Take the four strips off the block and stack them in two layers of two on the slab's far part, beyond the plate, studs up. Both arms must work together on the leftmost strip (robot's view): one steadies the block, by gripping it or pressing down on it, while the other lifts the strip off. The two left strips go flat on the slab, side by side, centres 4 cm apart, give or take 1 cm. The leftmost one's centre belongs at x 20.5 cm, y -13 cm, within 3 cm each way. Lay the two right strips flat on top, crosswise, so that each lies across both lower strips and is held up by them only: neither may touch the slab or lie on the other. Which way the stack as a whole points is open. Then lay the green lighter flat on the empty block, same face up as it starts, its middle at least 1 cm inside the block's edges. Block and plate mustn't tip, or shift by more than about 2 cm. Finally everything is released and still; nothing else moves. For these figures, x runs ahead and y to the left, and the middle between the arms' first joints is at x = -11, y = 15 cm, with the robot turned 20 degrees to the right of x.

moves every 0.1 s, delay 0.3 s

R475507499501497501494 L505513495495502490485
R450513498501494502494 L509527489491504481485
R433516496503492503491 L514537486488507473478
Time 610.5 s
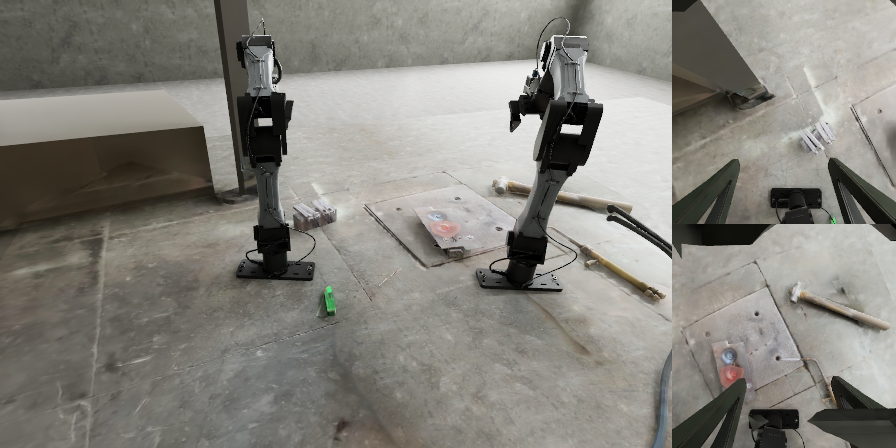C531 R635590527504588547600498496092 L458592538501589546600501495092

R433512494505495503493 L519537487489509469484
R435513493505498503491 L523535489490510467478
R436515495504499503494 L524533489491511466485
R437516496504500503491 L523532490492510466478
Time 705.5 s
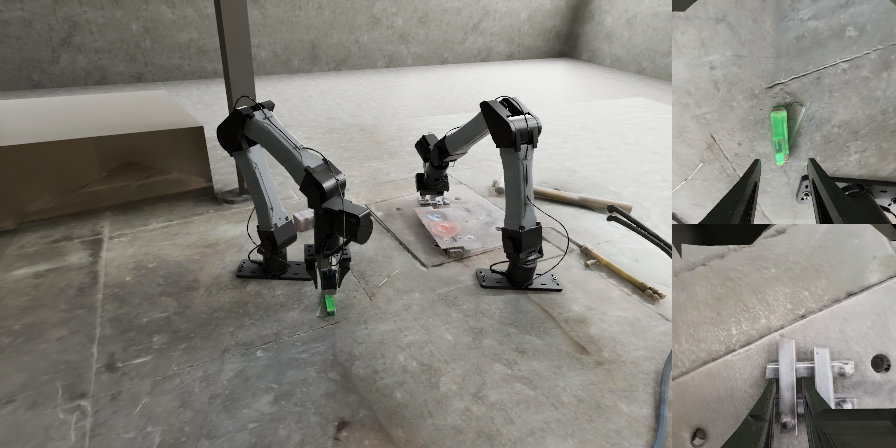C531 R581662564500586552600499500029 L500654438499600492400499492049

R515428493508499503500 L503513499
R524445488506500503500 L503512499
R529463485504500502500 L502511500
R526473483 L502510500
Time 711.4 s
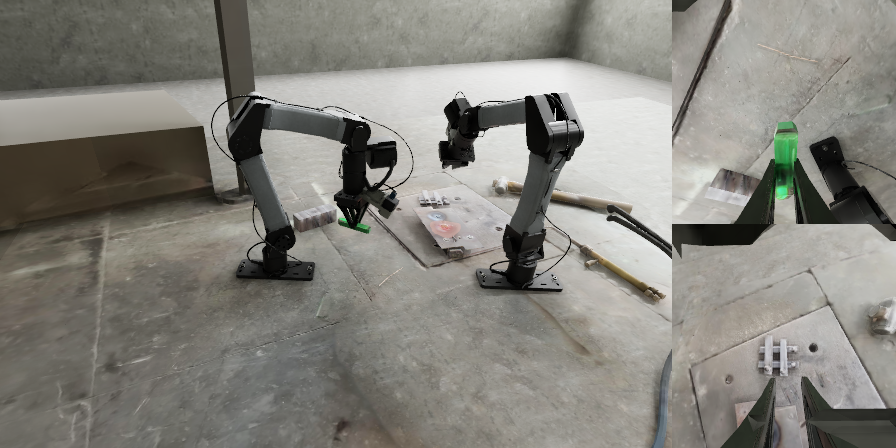C531 R593631557496580559600503502029 L516638482503600494456496410019

L475492562503464498500
L466492559503464498500
L459492554503465499500
L457491553503466499500
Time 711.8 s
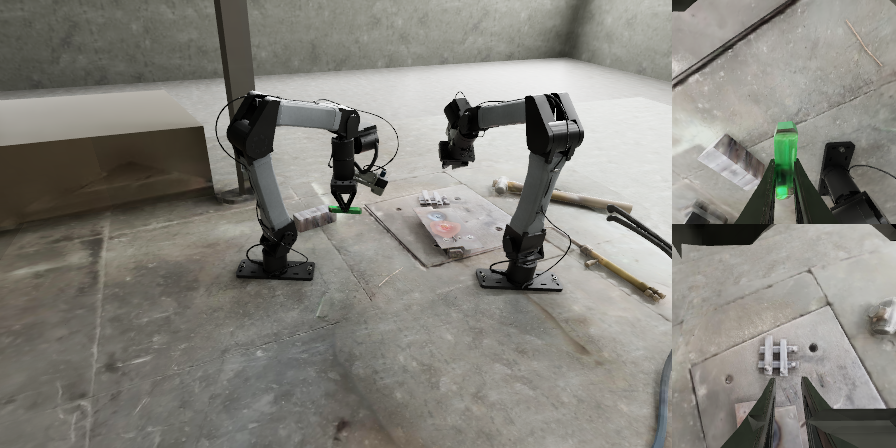C531 R593631557496580559600503502029 L510638502506600496496496400019

L462498546503471499500
L467505540503475499500
L481515524502485500500
L490522512501492500500
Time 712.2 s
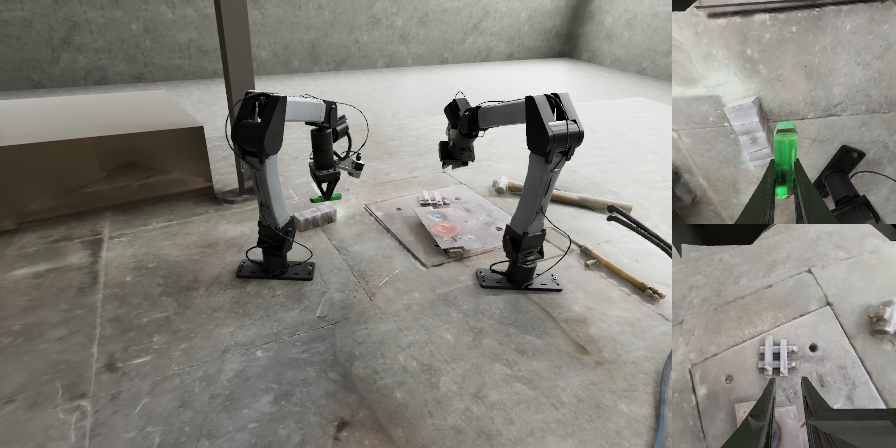C531 R593631557496580559600503502029 L496638519507600499536496407019

L495523501499497501500
L495521497498497502500
L496512498499498501500
L496506498
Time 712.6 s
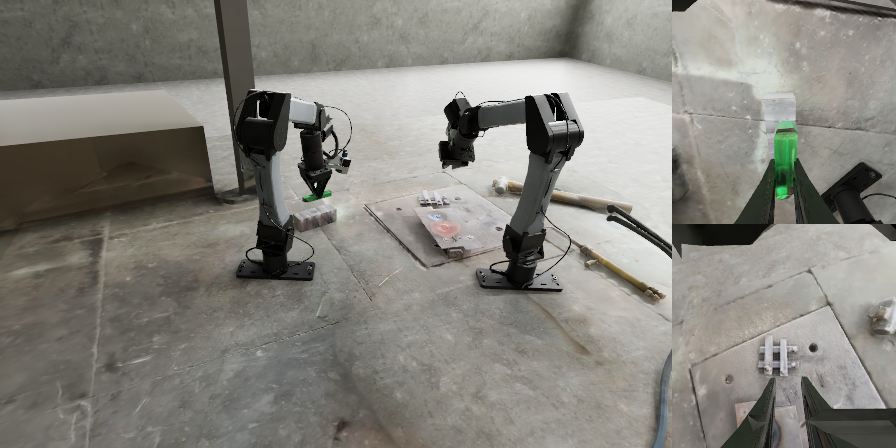C531 R593631557496580559600503502029 L491643528508600504549499413019

L496502499
L496501500
L496501500
L496501500
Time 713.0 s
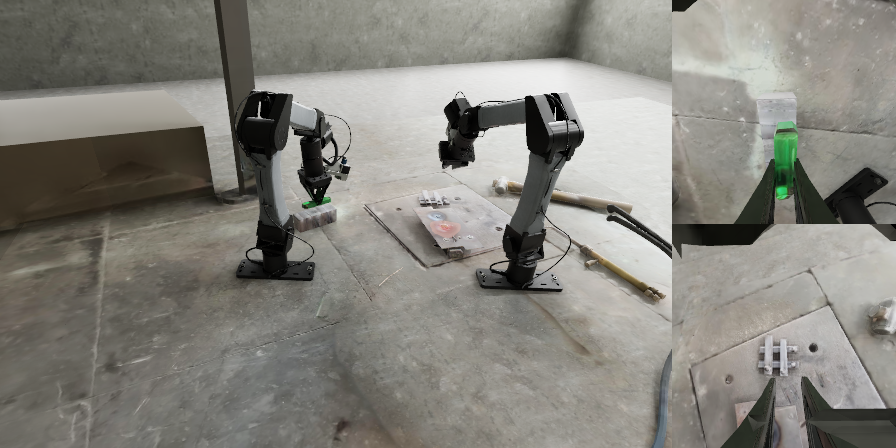C531 R593631557496580559600503502029 L491647527508600503550498413019

L496501500
L497501500
L497501500
L498501500
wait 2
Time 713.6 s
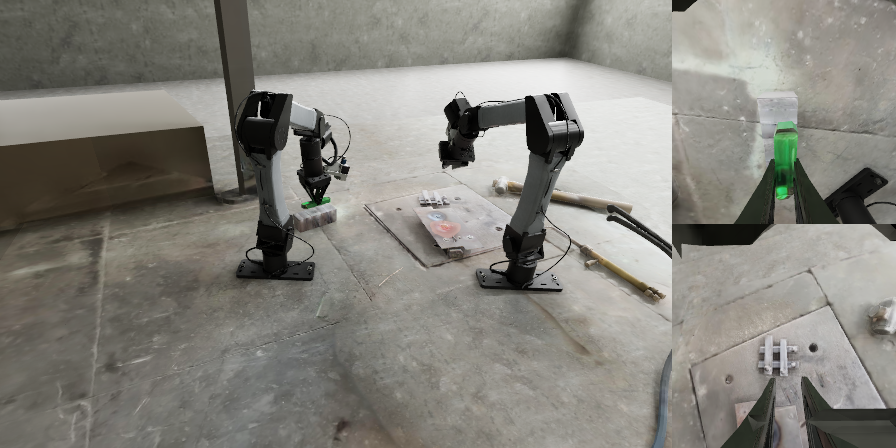C531 R593631557496580559600503502029 L490647527508600502551498414019

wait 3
L499501502500498501500
L500501504501498500500
L499502506501497500500
L499503507501497500500
L499503504
L499501502
L499504500499499502500
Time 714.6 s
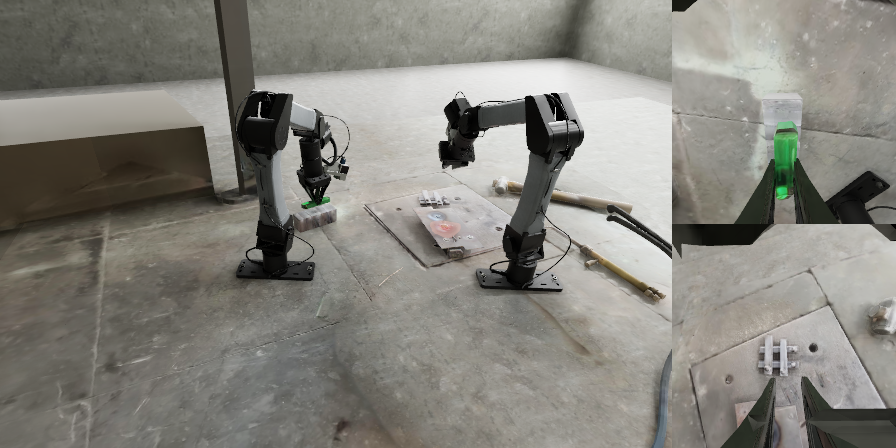C531 R593631557496580559600503502029 L490647528508600504553499415019

L499508499497500502500
L499512498495500503500
L499513497494500503500
L499513497494500502500
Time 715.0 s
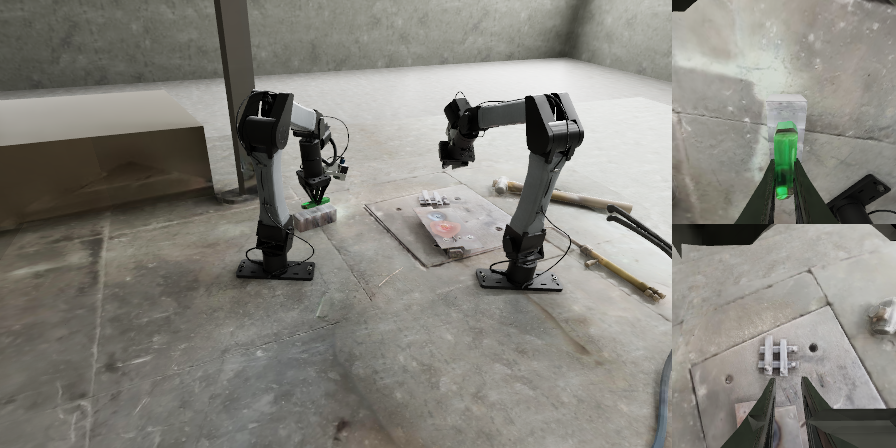C531 R593631557496580559600503502029 L490648529508600504554499416019

L499512497495500502500
L500508498497500502500
L500505499
L500505499498500501527
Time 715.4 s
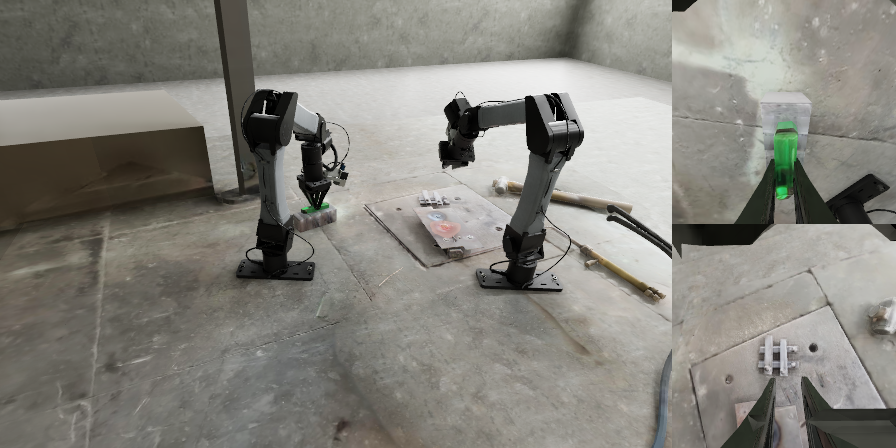C531 R593631557496580559600503502029 L489652528505600497554495416019

L500505499498500501527
L500503499499501501515
hold
hold
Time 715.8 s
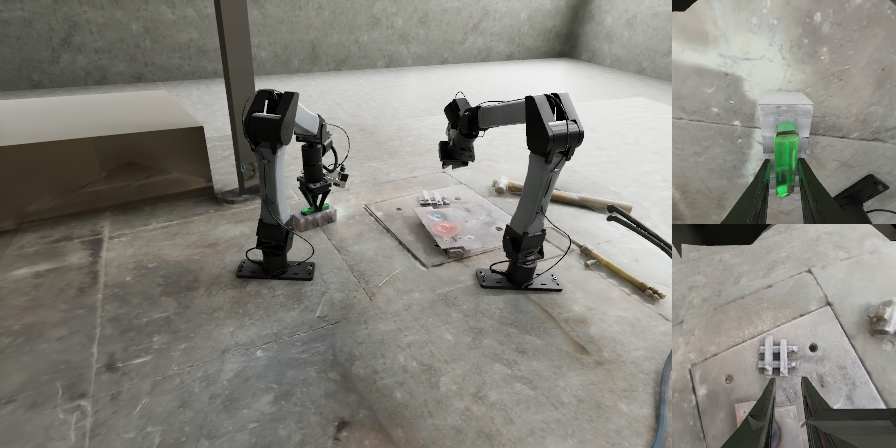C531 R593631557496580559600503502029 L489654528505600496555494416037

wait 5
L500479499
L500457499
L500443500
L502438506507500497500
L500446500507500497500
